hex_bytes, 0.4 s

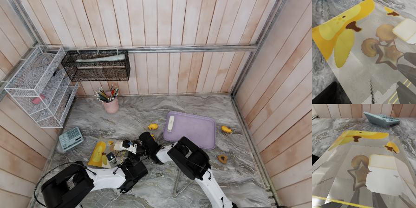R -196 878 377, -94 35 3, 3 -1 100, 20. L -225 879 304, -48 64 60, 79 1 62, 93. Camera 894, -1 77 64, 100 2 0

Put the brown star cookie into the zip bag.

7FF8007FE800800800C908037FC800800800800000
